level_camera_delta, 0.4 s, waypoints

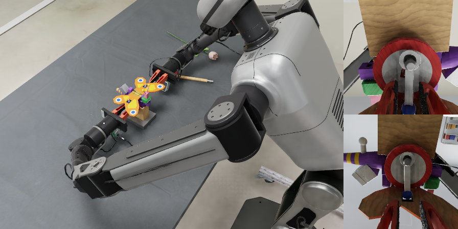R -74 872 960, -55 0 -83, 83 9 -55, 18. L -159 873 834, 58 -1 82, -81 -9 58, 18. Camera 983, 0 74 67, 100 0 0

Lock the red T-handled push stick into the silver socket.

R500500500500500500501 L490500485499500500501
